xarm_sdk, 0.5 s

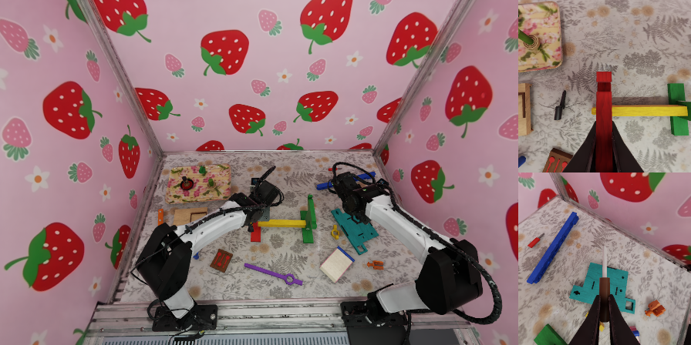R 306 -321 168, 36 -58 -73, -82 -56 4, 13. L 325 75 131, 51 -4 -86, -5 -100 1, 16. Camera -107 71 893, 63 -1 -78, -2 -100 0
right.set_servo_cartesian([306.1, -321.2, 167.6, 177.0, -43.3, -53.6])
right.set_gripper_position(116)
left.set_servo_cartesian([324.6, 74.9, 130.9, 179.2, -31.1, -2.7])
left.set_gripper_position(147)

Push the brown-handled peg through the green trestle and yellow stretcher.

right.set_servo_cartesian([244.1, -276.6, 165.0, 167.9, -43.0, -34.4])
right.set_gripper_position(0)
left.set_gripper_position(0)
